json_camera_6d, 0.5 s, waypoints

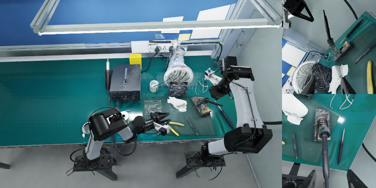R 400 -1 822, 16 32 93, 88 -48 1, 49. L 151 131 876, 93 -33 19, 23 89 39, 40. Camera 943, -1 -56 -83
{"right": {"position": [0.400, -0.001, 0.822], "rotation": [-0.451, -0.818, 0.357, 0.878, -0.479, 0.012], "gripper": 0.049}, "left": {"position": [0.151, 0.131, 0.876], "rotation": [0.300, 0.321, -0.898, 0.231, 0.889, 0.395], "gripper": 0.040}}

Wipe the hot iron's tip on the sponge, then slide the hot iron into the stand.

{"right": {"position": [0.401, -0.004, 0.827], "rotation": [-0.449, -0.822, 0.350, 0.878, -0.478, 0.004], "gripper": 0.050}, "left": {"position": [0.151, 0.131, 0.877], "rotation": [0.306, 0.319, -0.897, 0.230, 0.889, 0.395], "gripper": 0.040}}
